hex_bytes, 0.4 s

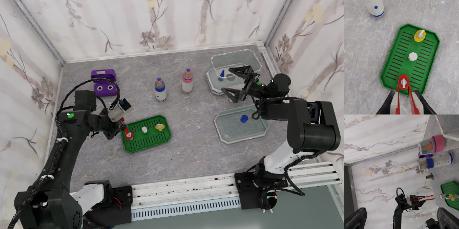R 206 658 496, -91 -1 40, -12 96 -24, 96. L -207 718 336, 45 82 35, 61 0 -79, 23. Camera 872, -2 89 47, 100 2 0

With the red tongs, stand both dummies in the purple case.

8068007FE7FD80C80A0018118088047F980B814C56
